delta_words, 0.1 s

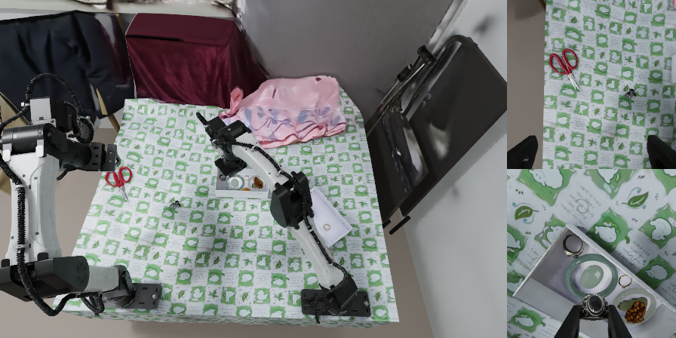R -50 851 549, -2 99 15, 79 -8 61, 24. L -391 635 438, 2 89 45, 100 -2 -1, 94. Camera 932, 2 83 55, 100 -3 0

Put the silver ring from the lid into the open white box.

R left 1 down 16 tipaway 1 tipleft 1 close 13 L right 0
